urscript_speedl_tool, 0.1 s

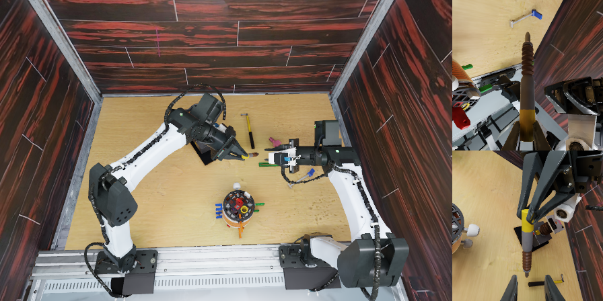R 143 684 381, -85 45 26, -4 -55 83, 26. L 63 678 376, 80 56 -20, 59 -69 41, 14. Camera 936, 1 86 50, 100 -1 0

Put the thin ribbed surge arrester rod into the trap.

speedl(in_tool([-0.002, 0.001, -0.003, 0.00, 0.00, 0.00]), a=5) # right
rq_move(184) # right
speedl(in_tool([0.000, 0.000, 0.000, 0.00, 0.00, 0.00]), a=5) # left
rq_move(255) # left
